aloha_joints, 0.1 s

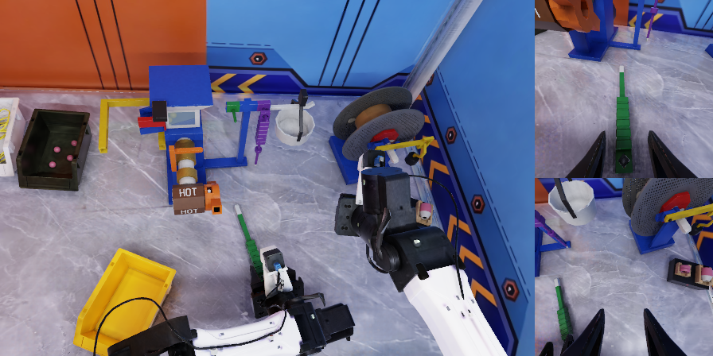R joints 10 67 59 -41 11 12, 322 -281 198, 66 -9 -74, -12 -99 2, 43. L joints -77 142 111 -56 -63 -90, 255 -125 48, 87 19 -45, 24 -97 6, 47. Camera 6 2 847, 50 -16 -85, -9 -99 14
[-1.346, 2.474, 1.939, -0.974, -1.096, -1.578, 0.50, 0.179, 1.169, 1.024, -0.715, 0.199, 0.213, 0.45]

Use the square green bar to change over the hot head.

[-1.352, 2.544, 2.017, -1.107, -1.157, -1.629, 0.48, 0.181, 1.165, 1.023, -0.712, 0.202, 0.216, 0.46]
